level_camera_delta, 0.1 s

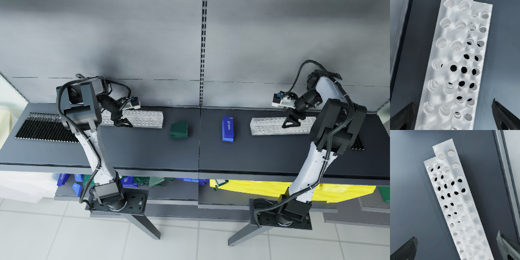R 411 754 555, -30 95 7, 29 2 96, 91. L -296 823 600, 50 86 7, 13 1 -99, 91. Camera 855, 1 84 54, 100 -2 0

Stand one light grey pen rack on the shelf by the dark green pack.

R519497507505486502501 L500500500500500500501
